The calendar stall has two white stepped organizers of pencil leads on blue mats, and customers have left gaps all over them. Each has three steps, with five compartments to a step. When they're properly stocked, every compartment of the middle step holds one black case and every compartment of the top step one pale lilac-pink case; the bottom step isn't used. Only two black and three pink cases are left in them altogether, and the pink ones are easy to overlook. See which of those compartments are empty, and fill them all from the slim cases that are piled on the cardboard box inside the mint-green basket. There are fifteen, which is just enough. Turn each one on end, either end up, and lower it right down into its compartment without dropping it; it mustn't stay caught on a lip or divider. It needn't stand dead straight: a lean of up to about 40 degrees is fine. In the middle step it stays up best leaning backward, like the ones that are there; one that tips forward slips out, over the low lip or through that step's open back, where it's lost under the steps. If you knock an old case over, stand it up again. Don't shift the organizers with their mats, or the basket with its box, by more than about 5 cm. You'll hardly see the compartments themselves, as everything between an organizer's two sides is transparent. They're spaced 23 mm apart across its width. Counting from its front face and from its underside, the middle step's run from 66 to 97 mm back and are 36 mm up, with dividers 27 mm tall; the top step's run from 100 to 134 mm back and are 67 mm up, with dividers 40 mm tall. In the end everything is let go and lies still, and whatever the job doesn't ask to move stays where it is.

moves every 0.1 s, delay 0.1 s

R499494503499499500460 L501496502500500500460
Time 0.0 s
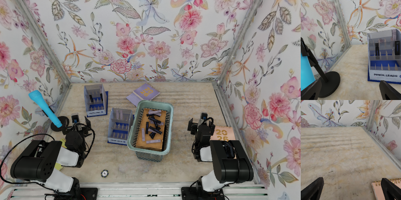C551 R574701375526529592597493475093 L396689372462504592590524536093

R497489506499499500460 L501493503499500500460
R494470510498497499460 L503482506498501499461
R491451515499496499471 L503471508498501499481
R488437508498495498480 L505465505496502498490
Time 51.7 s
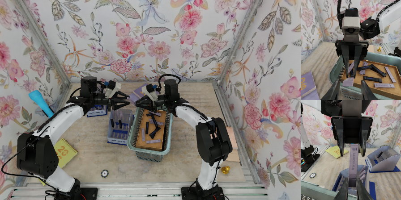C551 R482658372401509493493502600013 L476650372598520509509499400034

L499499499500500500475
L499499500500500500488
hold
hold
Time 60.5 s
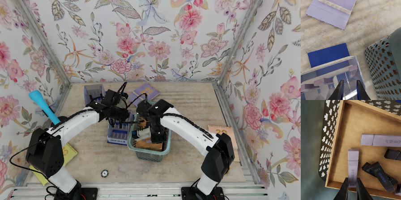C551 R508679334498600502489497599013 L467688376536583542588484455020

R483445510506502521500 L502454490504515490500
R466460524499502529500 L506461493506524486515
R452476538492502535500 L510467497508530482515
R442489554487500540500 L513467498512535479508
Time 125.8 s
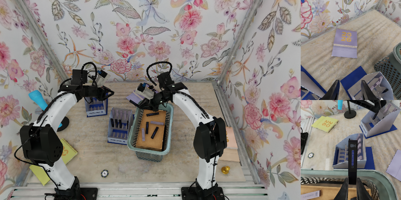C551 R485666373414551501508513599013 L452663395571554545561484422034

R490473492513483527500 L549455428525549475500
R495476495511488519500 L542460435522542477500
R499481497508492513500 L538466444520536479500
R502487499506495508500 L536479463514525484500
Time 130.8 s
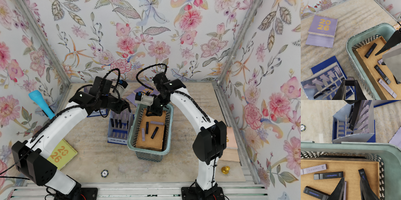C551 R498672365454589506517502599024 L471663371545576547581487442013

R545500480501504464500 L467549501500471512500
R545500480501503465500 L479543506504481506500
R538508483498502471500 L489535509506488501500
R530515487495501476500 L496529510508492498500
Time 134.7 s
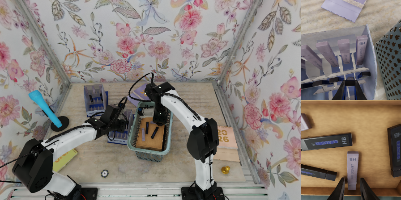C551 R513684358501600500518500598024 L462697369524579557593496465013

R501497499 L500504500
R501498498 L500503500
R501498498
R501498498
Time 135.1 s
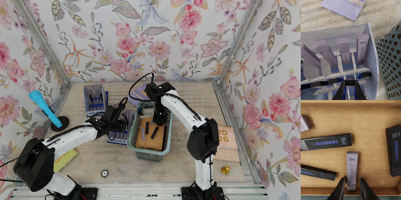C551 R513683358500600500518500598024 L462698369524579556593497465013

hold
hold
hold
hold
R501500499499500499484 L500500500500500500514
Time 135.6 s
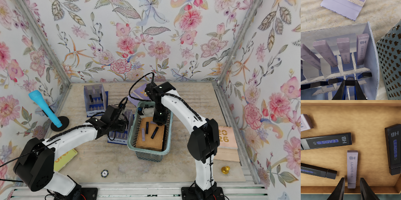C551 R514683358500600500518500598024 L462698369524579556593497465013

R500500499499500499484 L500500500500500500509
R500500500499500499492
hold
hold
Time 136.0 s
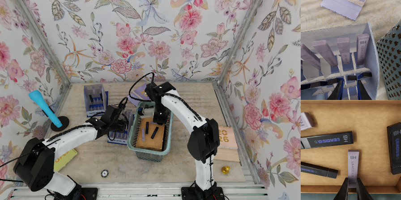C551 R514683357501600499518501598013 L462698369524579556593497465022

R499501502
R498502503501500500505
R499500502 L500498499
R499497502 L499496498
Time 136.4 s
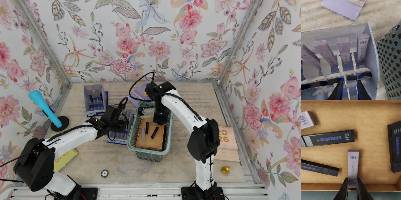C551 R514682357501600499518500598013 L462698369524579556593497465022

R498484503505500503500 L499488497
R498472503508500505500 L499480495
R495460503511499510500 L500461492500501499500
R493447503515499514500 L502443491502502498500
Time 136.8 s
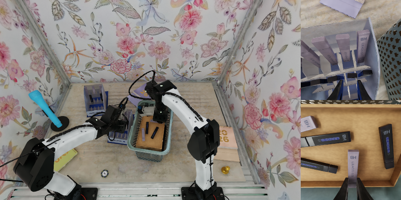C551 R513678359498600504518496598013 L462697367523581554593497464022

R479452505512497523500 L508435495503508491500
R466463508506495529500 L514440496502513486500
R452480514500491535500 L521455502502523479513
R442490522497488539500 L525464508503531475513
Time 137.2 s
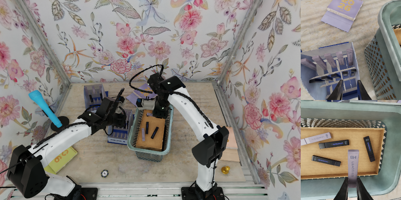C551 R506665359476596512517492598013 L466680368536576555589489457027

R439492527496486542500 L526459511510537471507
R438489528497484544500 L530449512517541468500
R444482526499483545500 L526440508524544468500
R450473524501482545500 L519434503530545468500
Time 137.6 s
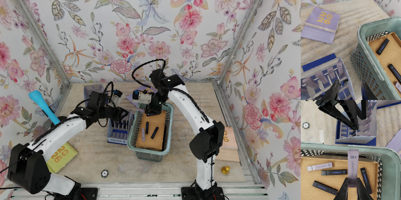C551 R491665366442582502508504600013 L470673373568559543568471432034

R461473519503484538500 L507430496535545469500
R470476515503487531500 L498429489539545470500
R481482509504490521500 L498437483538540475500
R488485506504493515500 L501446480535536479500
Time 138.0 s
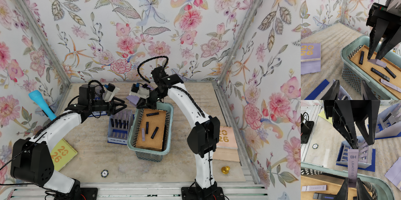C551 R483660370422562494496505600013 L469659376592527527533479408034

R493490506504496510500 L513460481527527485500
R495493507503497508500 L521471486519518490500
R497496507503498506500 L520479491513511494500
R497497507503498505500 L519485492508508496500
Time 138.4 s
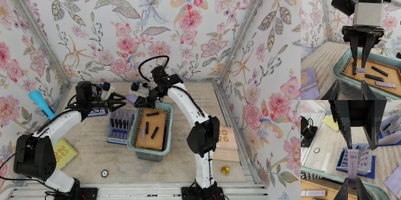C551 R481658370419558493494504600013 L474652373598513513514495401034

R498498506502499504500 L511489495505505497500
R498500504501499503500 L504490497503504498500
R499501502 L501491498503503498500
R500502500 L501492498502503498500
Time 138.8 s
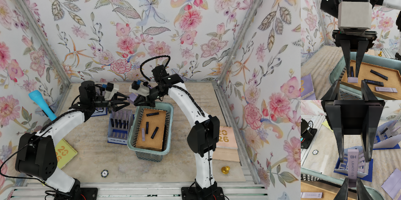C551 R481657371417555493493501600013 L476652372599511511511497401034

R500503500 L500491498502503498500
R501504499 L500492497502503498500
R501504499 L500492497502503499500
R501504499 L500494498
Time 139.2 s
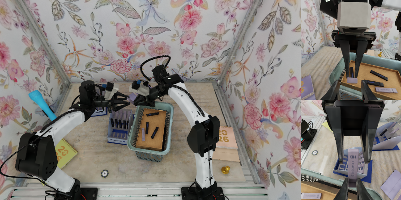C551 R481657372417555493492501600013 L476651372599510510510498401034

R501502499 L500496498
hold
L499502499
L499502500
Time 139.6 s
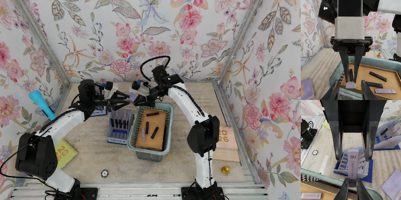C551 R481658371417555493492501600013 L477649372599509508508500400034

L499502500
hold
hold
hold
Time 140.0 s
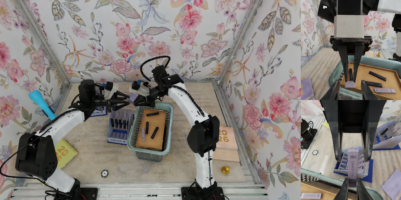C551 R481658371417555493492501600013 L476649371599510508508499400034

hold
hold
L500500500500499500475
L500500500500499500475
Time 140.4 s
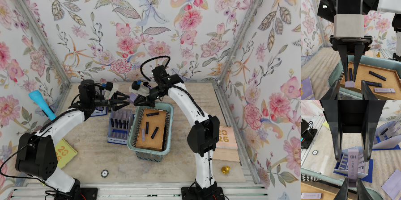C551 R481658371417555493492501600013 L476650371599510508508499400022

L500500500500499500487
hold
hold
hold
R500500500500500499522 L500500500500499500505
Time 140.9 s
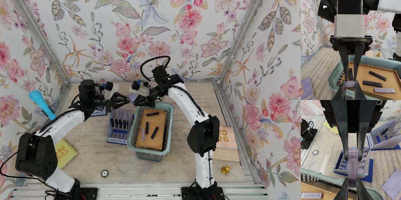C551 R481658371417555493492501600013 L476650371599510508508499400013

R500500500500500499522
R500500501500500500514
R499499502
R499499502
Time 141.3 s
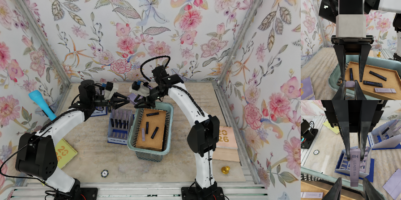C551 R481658371417555492492503600034 L476650372599510509509499400013

R499499502
R503497502 L500498499
R507494503 L500498499
R513493501504499498500 L495498499
R516494497506497495500 L490498500
